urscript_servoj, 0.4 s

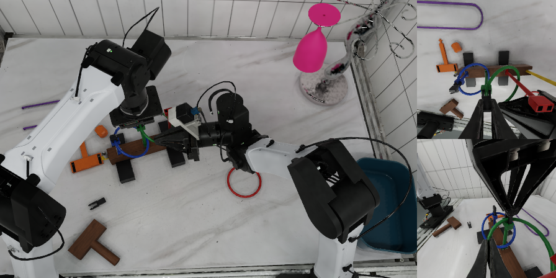R joints 31 117 60 40 -61 -9, 327 70 145, -6 99 -14, 99 4 -9, 6. L joints -30 115 115 -83 -6 -46, 360 115 183, 15 4 -99, 28 -96 1, 12. Camera 0 11 849, 42 -7 -90, -3 -100 6
servoj([0.5425, 2.0349, 1.0521, 0.7017, -1.0594, -0.1513]) # right
rq_move(238) # right
servoj([-0.5266, 2.0150, 2.0061, -1.4480, -0.1050, -0.8102]) # left
rq_move(221) # left

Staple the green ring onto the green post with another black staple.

servoj([0.5425, 2.0349, 1.0521, 0.7017, -1.0622, -0.1513]) # right
rq_move(196) # right
servoj([-0.5255, 2.0134, 2.0035, -1.4537, -0.1095, -0.8059]) # left
rq_move(255) # left
